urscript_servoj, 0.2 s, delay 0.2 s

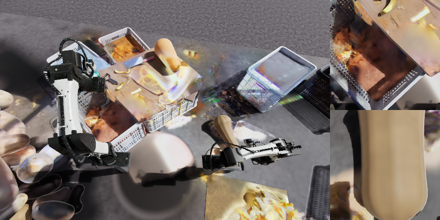R joints -78 181 100 -40 -44 -107, 169 -558 70, 61 51 -61, 39 -86 -33, 94. L joints 12 78 97 -84 5 11, 274 356 656, 44 0 -90, 1 -100 0, 94. Camera -193 -1 1268, 50 2 -87, 3 -100 0
servoj([-1.3693, 3.1667, 1.7410, -0.6958, -0.7710, -1.8721]) # right
rq_move(0) # right
servoj([0.2163, 1.3578, 1.6995, -1.4687, 0.0880, 0.1859]) # left
rq_move(0) # left

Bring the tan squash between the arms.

servoj([-1.2814, 3.2785, 1.8037, -0.5548, -0.8128, -1.7513]) # right
